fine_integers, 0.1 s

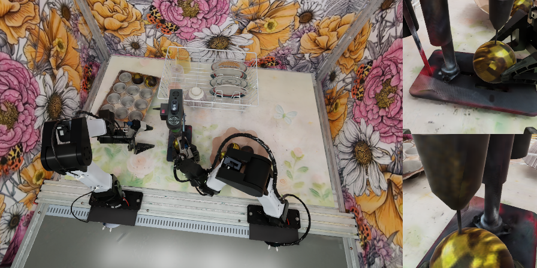R 239 88 47, 83 49 -25, 50 -86 -2, 57. L 250 211 78, 26 -90 -35, -96 -27 0, 81. Camera -133 -23 895, 46 3 -89, 10 -99 2
23858,8804,4698,-21799,-5669,-16680,5690,25033,21145,7773,17043,-12826,11807,8060

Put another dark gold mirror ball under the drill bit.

23783,8997,4311,-21632,-5794,-16383,5398,23787,20327,7732,16604,-12632,11831,8182
